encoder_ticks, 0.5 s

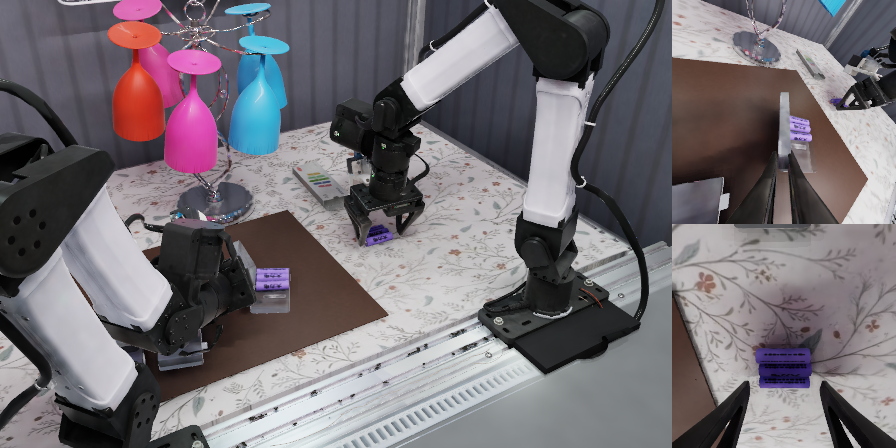R joints 26 93 50 -39 5 29, 264 -192 22, 15 -1 -99, -7 -100 0, 70. L joints -52 74 5 42 -12 -32, 214 88 61, 70 -56 -44, -40 -82 40, 10. Camera -498 322 621, 74 -42 -54, -49 -87 0
2339,3108,2615,1605,2105,2383,70,1456,2888,2103,2523,1916,1680,10

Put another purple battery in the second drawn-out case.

2337,3109,2618,1602,2104,2383,57,1456,2888,2103,2523,1916,1680,5
